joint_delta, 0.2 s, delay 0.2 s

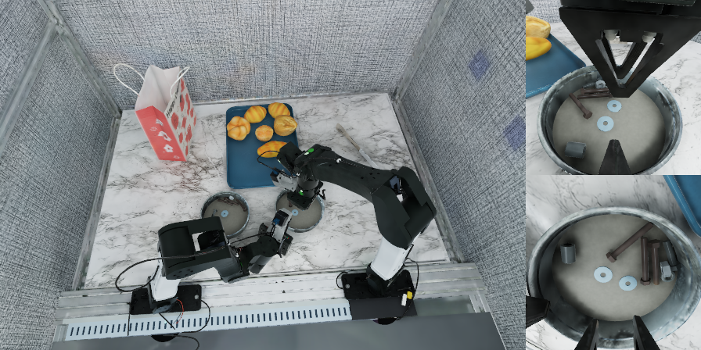R joints 37 101 71 -60 -1 -14, 249 -114 70, -1 2 -100, 77 -63 -1, 28. L joints -74 115 28 66 -33 -13, 196 -66 51, 73 -62 -29, -64 -77 3, 0. Camera -142 14 935, 50 -1 -87, -6 -100 -2

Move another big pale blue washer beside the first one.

R503496498494508510499 L502507496476507503500
